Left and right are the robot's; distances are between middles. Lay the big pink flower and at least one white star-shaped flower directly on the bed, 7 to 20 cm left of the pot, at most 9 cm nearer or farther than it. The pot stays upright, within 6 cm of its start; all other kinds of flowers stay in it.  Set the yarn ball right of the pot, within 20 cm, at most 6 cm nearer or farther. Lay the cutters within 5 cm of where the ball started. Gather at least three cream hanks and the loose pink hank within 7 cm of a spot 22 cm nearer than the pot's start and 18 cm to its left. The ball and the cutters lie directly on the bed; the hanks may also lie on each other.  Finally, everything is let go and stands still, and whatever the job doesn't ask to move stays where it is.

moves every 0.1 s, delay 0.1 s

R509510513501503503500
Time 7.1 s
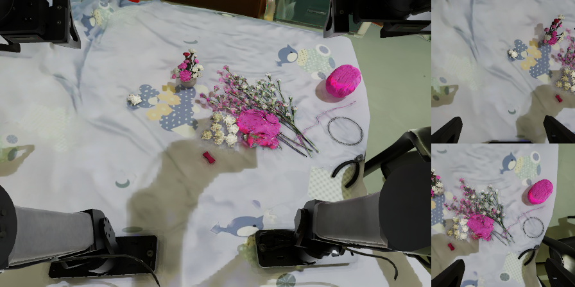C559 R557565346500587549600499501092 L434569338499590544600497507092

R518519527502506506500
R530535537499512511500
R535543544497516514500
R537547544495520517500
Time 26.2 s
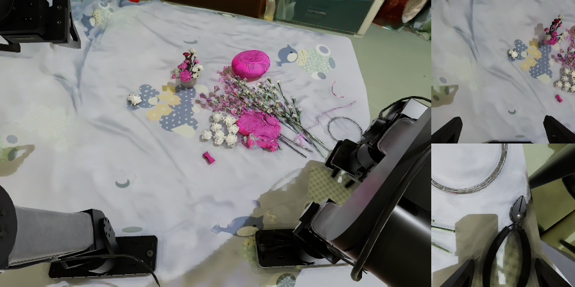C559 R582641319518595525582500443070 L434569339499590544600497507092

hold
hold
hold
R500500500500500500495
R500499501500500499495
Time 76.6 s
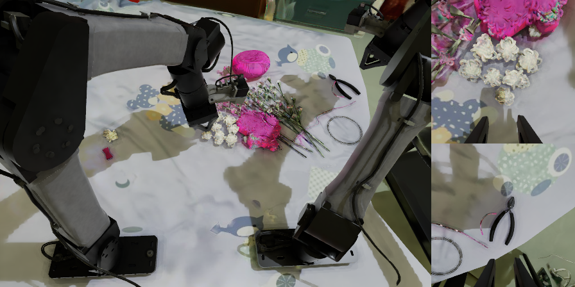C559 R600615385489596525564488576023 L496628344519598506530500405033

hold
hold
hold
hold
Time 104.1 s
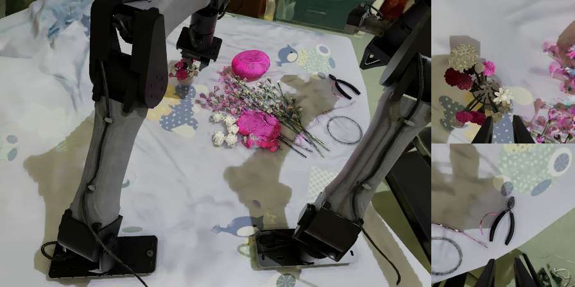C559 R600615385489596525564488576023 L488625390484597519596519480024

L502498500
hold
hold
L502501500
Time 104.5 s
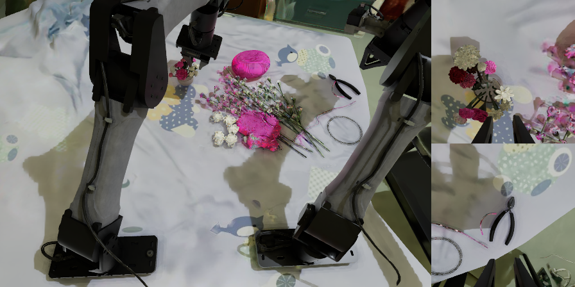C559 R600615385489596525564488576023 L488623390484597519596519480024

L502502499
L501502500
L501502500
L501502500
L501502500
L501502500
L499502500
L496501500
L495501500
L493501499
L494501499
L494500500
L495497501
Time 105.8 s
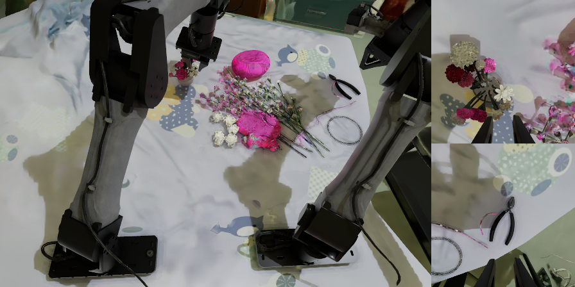C559 R600615385489596525564488576023 L487624389484597518596520480024

L495496502
L495496502
L495496502
L496496501
L497496501
L500494501
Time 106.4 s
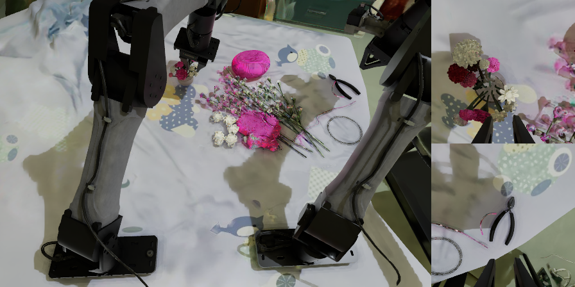C559 R600615385489596525564488576023 L486625389483597516596520480024

L501492502
L502493502
L501493501
L501493500
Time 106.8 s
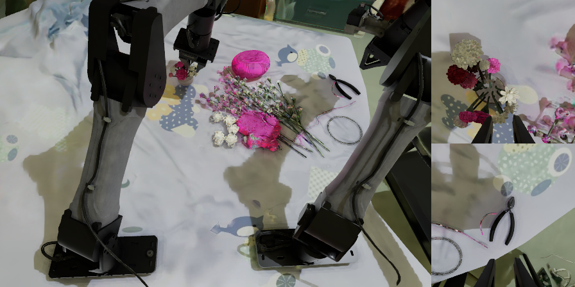C559 R600615385489596525564488576023 L486625389483597517596520480024

L501494500
L501496500
hold
hold
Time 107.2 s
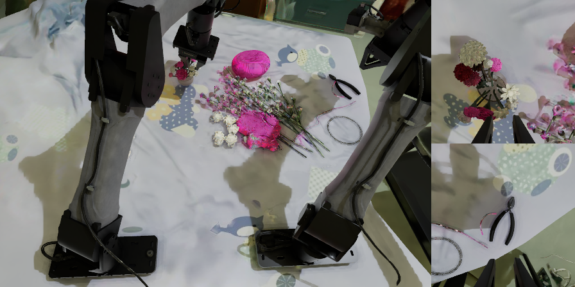C559 R600615385489596525564488576023 L486624389484597518596520480024

hold
L499502501
L498502502
L498505503
L498507503
L497509503
L497512503
L498510502
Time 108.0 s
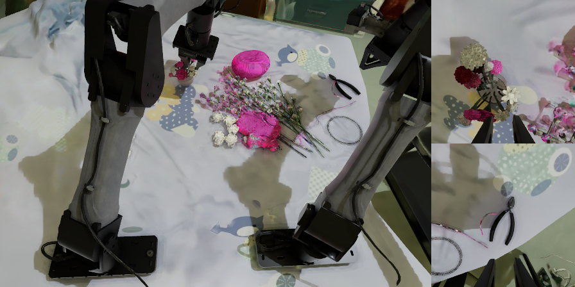C559 R600615385489596525564488576023 L485624390484597519596520480024

L498508502
L499507501
L499507500
L498507500
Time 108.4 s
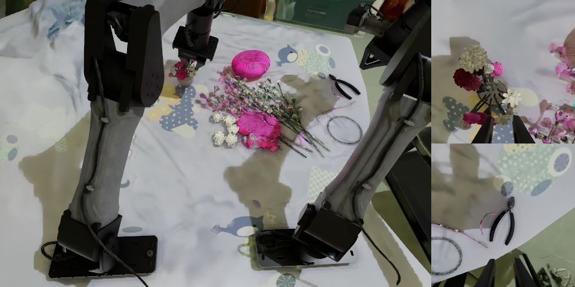C559 R600615385489596525564488576023 L485625391484597519596520480024

L498507500
L498507500
L499506500
L500506499
L501505499
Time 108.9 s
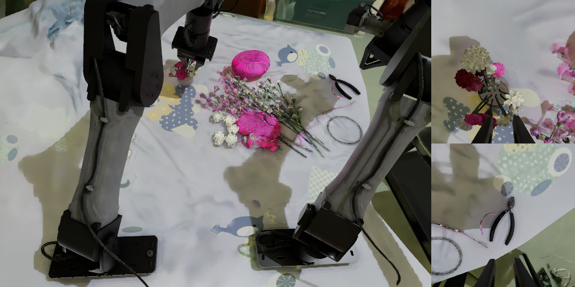C559 R600615385489596525564488576023 L485625391484597519596520480024

L501505499
L501505499
L501505499
L501505499
L501505499
L501504499
L501504499
L501504499
L501503500
L501501500
hold
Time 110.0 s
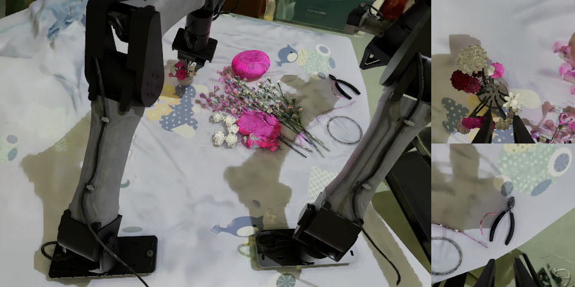C559 R600615385489596525564488576023 L485626391484597518596520480024

hold
L501498500
L501498500
hold
L501498500
L501498500
hold
L500499500500500500495
L499499501500500500495
L499499501501500500494
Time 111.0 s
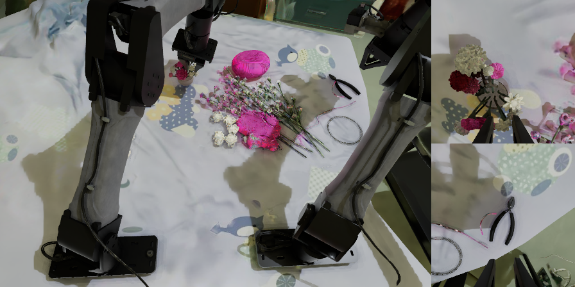C559 R600615385489596525564488576023 L485627391484597518596520480021

L500499501501500500494
L500499501501500500494
L499499500500500500494
L499499500500500500495
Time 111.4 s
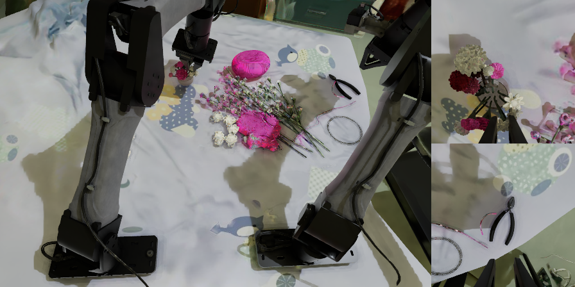C559 R600615385489596525564488576023 L485627391484597518596520480013

L500499500500500500495
L500499500500500500495
L499499500500500500495
L498495497499500501507
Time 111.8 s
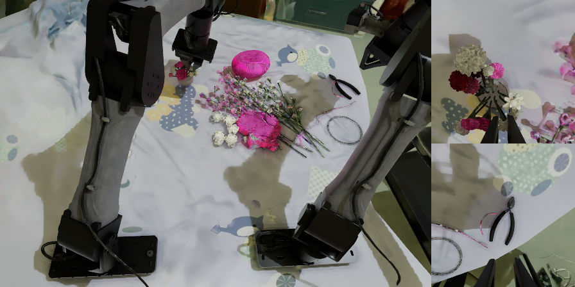C559 R600615385489596525564488576023 L485627391484597518596520480011

L498490495498500501500
L497485494498500501500
L497481493497500502500
L497477495498500502500
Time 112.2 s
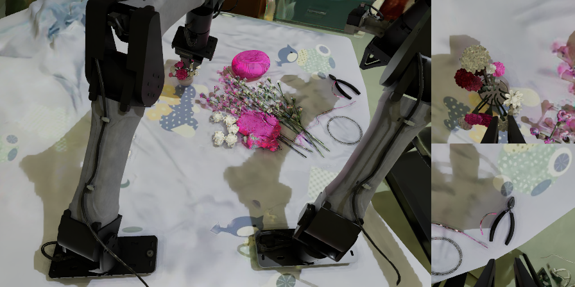C559 R600615385489596525564488576023 L485624391484597519596520480011

L498473499499499502500
L503467507506499500500
L506462513513498498500
L501462522520498497500
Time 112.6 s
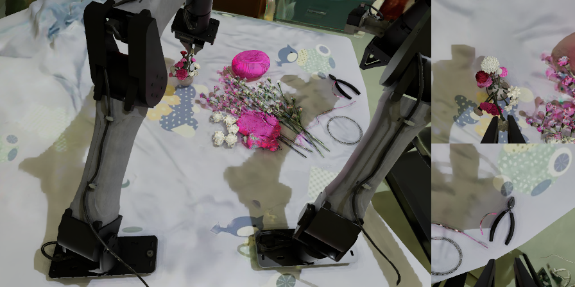C559 R600615385489596525564488576023 L486614394486596524596519481011

L496456534527497495500
L479456537540496492500
L465456539550495490500
L449464532553494489500
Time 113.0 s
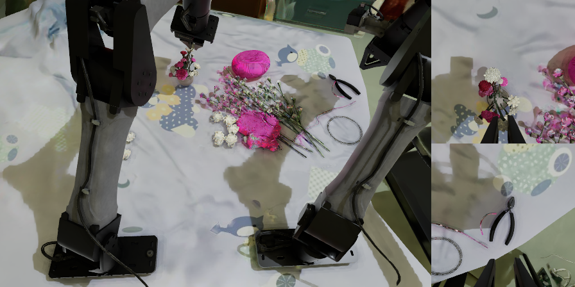C559 R600615385489596525564488576023 L484614395490592537597517484011

L448462539558493488500
L450466536558495488500
L453468529558498488500
L451473524555499488500
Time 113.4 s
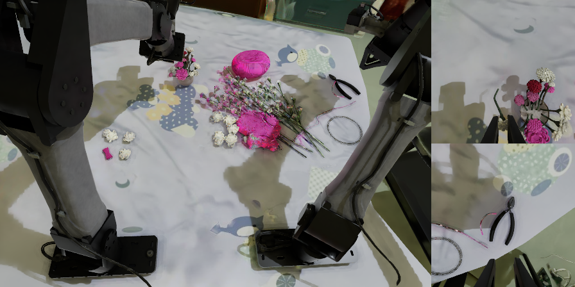C559 R600615385489596525564488576023 L466619395493575565599512497011

L449475520554500488500
L458489514544499490500
L468503511535499493500
L485514509522501496500
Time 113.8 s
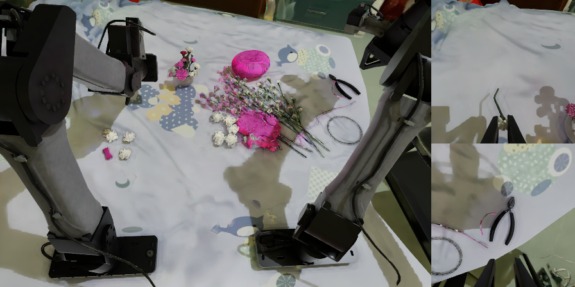C559 R600615385489596525564488576023 L450626395494555584600504505011

L497514506513502498500
L502499508511502499500
L501501504507501499500
L501500502505501499500
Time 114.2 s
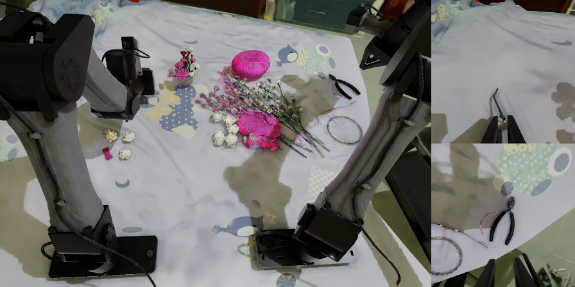C559 R600615385489596525564488576023 L446636396495545589600500506011

L500499501504501500500
hold
hold
hold
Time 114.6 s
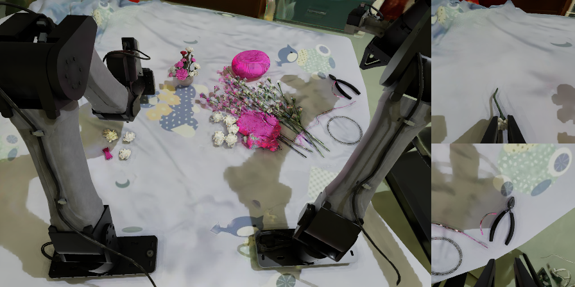C559 R600615385489596525564488576023 L446636396495544590600500506011

L500499500501501500524
L500500500500500500524
L499499501500500500513
hold
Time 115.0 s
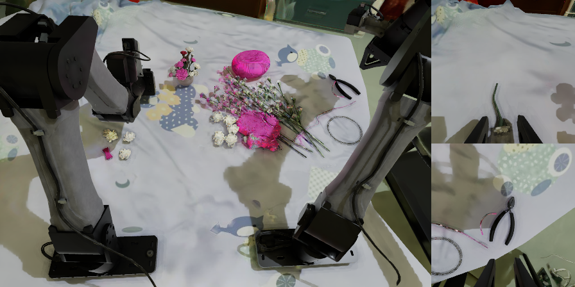C559 R600615385489596525564488576023 L447637396495544590600500505034

hold
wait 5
L505490489495503500500
L509481477490507501500
L517474472489518501500
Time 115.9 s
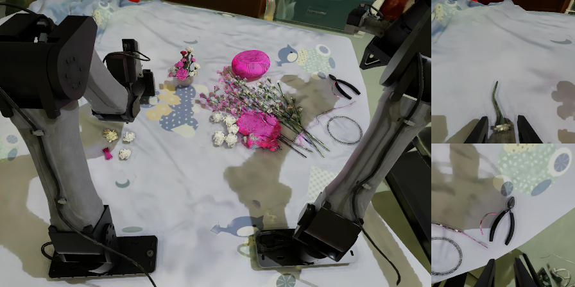C559 R600615385489596525564488576023 L447637395496547588600501504034

L523466475491527501500
L526479480493532500500
L529494480492534500500
L531499484495535499500
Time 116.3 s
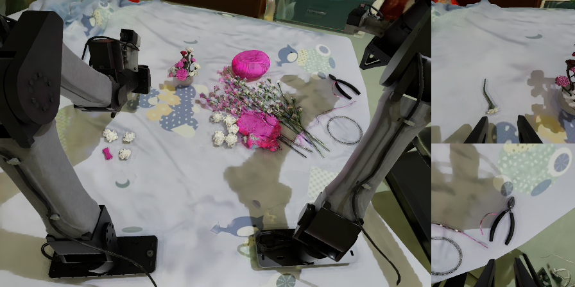C559 R600615385489596525564488576023 L451630389514553583598501482034

L531493489499536498500
L529490493504536497500
L528493493505536496500
L529501491506535495500
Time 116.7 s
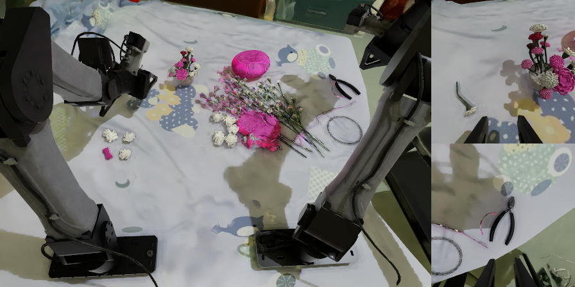C559 R600615385489596525564488576023 L457630386540554574588500452034

L529504489507535493500
L527509489507530493500
L524512491506525492500
L518506493504517494500
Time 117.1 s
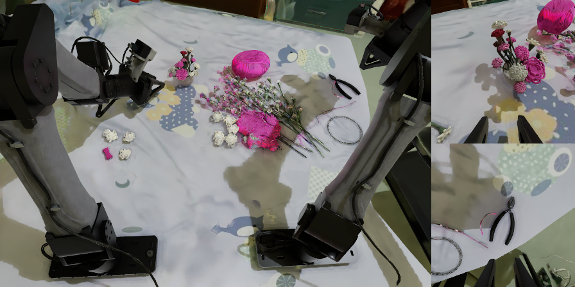C559 R600615385489596525564488576023 L462634383562549561571499429034

L512497498504511496500
L507489502505507497500
L505489503504505498500
L504491502503504498500
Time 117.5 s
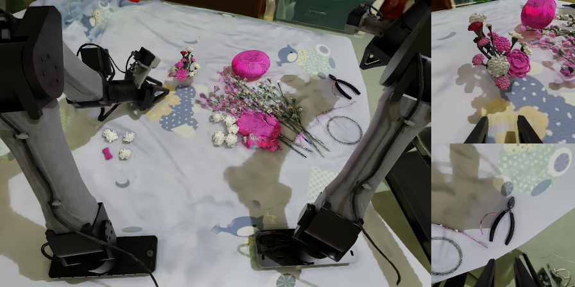C559 R600615385489596525564488576023 L465637382569546556564498423034

L504492502502503498500
L503494502
L502497500
hold
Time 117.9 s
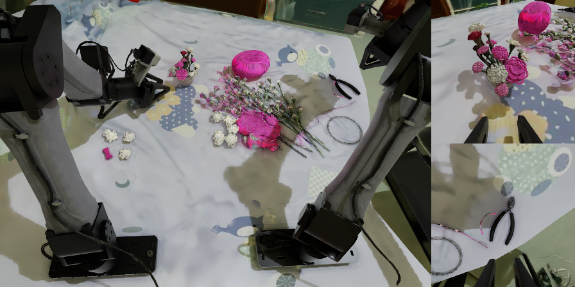C559 R600615385489596525564488576023 L466635382571543555562499421034

hold
hold
hold
L507506510499498500495
L515511520500497500495
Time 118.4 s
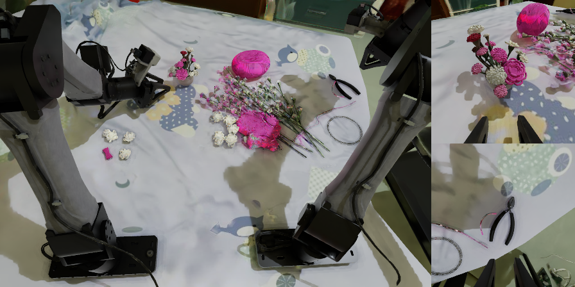C559 R600615385489596525564488576023 L466634382572543555561499421033

L521513523500498500494
L525514521499498501494
L520508516499498501495
L514504515499496501500
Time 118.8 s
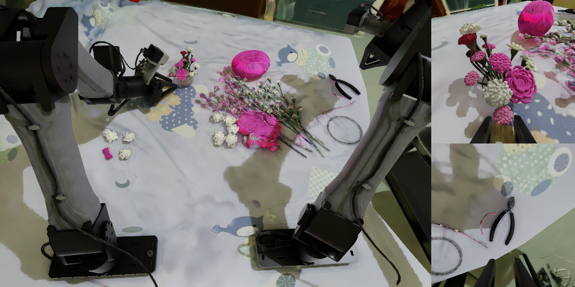C559 R600615385489596525564488576023 L472638387573542553560498420025

L510503513499496502500
L510504513499496502500
L511505512499496502500
L511507511499496502500
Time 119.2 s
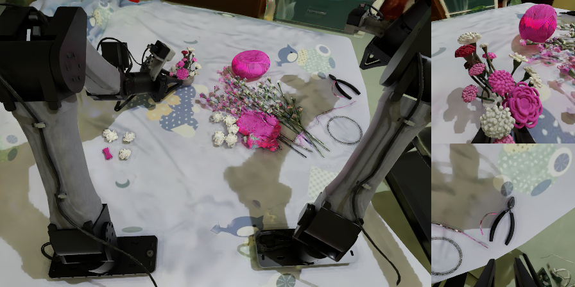C559 R600615385489596525564488576023 L475637390573542554560498420024

L512507511499496502500
L512506512499497501500
L509505510500497501500
L506504508500497502500
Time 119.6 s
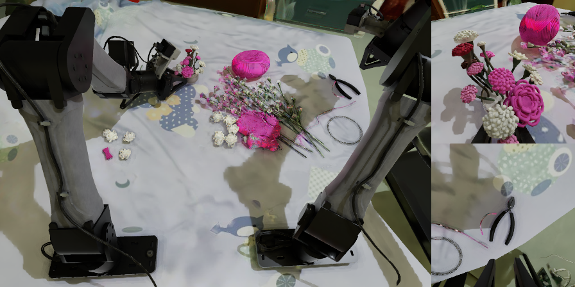C559 R600615385489596525564488576023 L478638392573542553559498420024

L503504505500496502500
L502505505499496502500
L503505505500497502500
L503504505500497502500
L502504504500497501500
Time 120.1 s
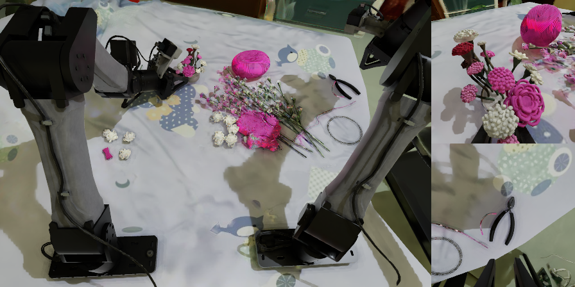C559 R600615385489596525564488576023 L479638393573543554560498420024

L501502503
L499501502
hold
hold
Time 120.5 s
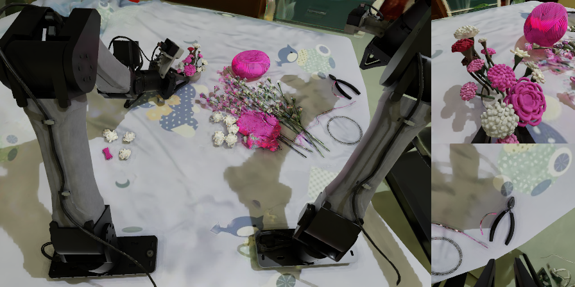C559 R600615385489596525564488576023 L479638394571543555562499421024

hold
hold
hold
L494500492500502500516
L489498485500503500516
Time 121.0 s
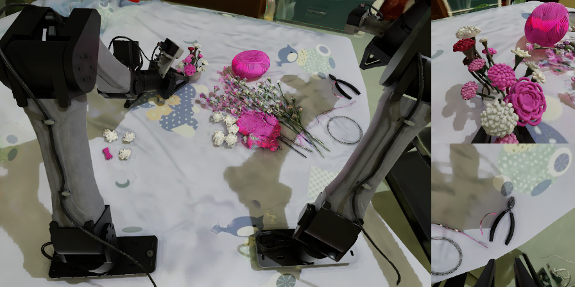C559 R600615385489596525564488576023 L479638394571543556562499422024

L477499474495501500508
L467499465491499499500
L465490467478487497500
L469487469466477495500
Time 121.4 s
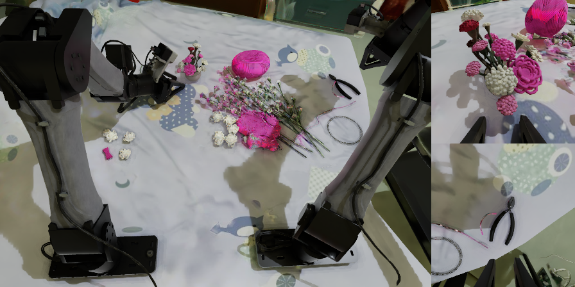C559 R600615385489596525564488576023 L473640390569546556564496423039

L482480477463471494500
L486477483463466494500
L491479486465464495500
L496479489467462495500
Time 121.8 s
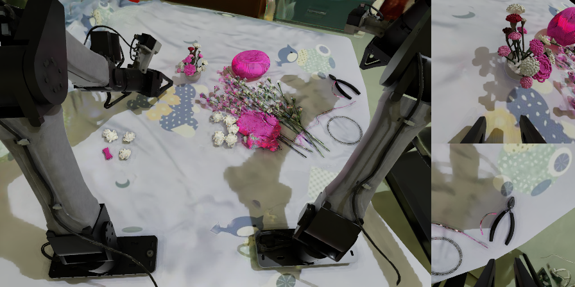C559 R600615385489596525564488576023 L466634386556560557581472448039

L498476494471460495500
L499475496475458495500
L500476496478456495500
L501477495480454496500
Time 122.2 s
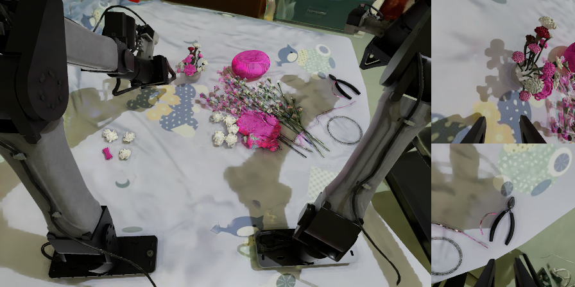C559 R600615385489596525564488576023 L469630386539573555591459489039

L503479495483453496500
L503478495486451497500
L504479495490452497500
L506480495492452497500
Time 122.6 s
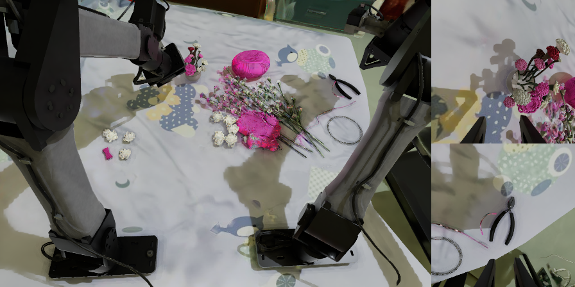C559 R600615385489596525564488576023 L475627386520581554584457532039

L514482498495463498500
L523486501497474499500
L512496499496483501500
L499504494495489503500
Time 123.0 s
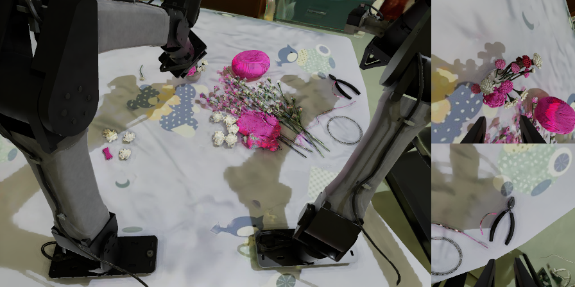C559 R600615385489596525564488576023 L486619389508581558568453556039

L487505492495492504500
L485502494496494504500
L487501495497496504500
L488500496498497504500
